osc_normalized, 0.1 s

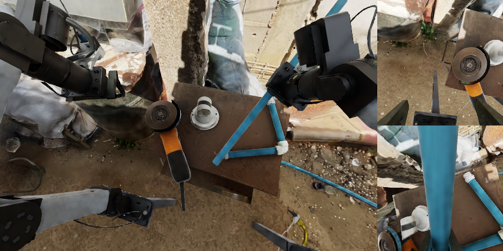R 405 -81 199, 48 25 -84, -26 -87 -41, 20. L 280 350 250, 28 -1 -96, 19 -98 7, 86. Camera 94 23 615, 35 21 -91, 25 -96 -13

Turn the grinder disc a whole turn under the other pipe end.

[0.008, -0.006, -0.070, -0.022, 0.085, 0.000, 1.00, 0.000, 0.000, 0.000, 0.000, 0.000, 0.000, -0.88]
